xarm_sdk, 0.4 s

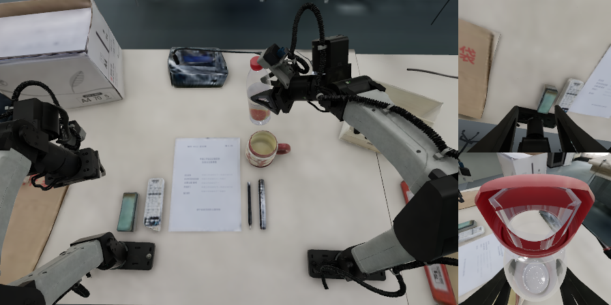R 420 -62 203, 32 78 -53, 91 -40 -5, 61. L 193 364 140, 3 1 -100, 28 -96 0, 55. Camera 54 2 728, 34 2 -94, 4 -100 0
right.set_servo_cartesian([420.4, -61.6, 203.1, -175.0, -57.8, 61.9])
right.set_gripper_position(548)
left.set_servo_cartesian([193.1, 363.5, 140.2, 180.0, -2.0, 16.2])
left.set_gripper_position(499)

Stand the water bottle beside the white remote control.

right.set_servo_cartesian([428.6, 8.1, 219.5, -183.5, -60.6, 67.3])
right.set_gripper_position(183)
left.set_servo_cartesian([233.6, 394.2, 147.1, 180.1, -9.7, 19.7])
left.set_gripper_position(503)
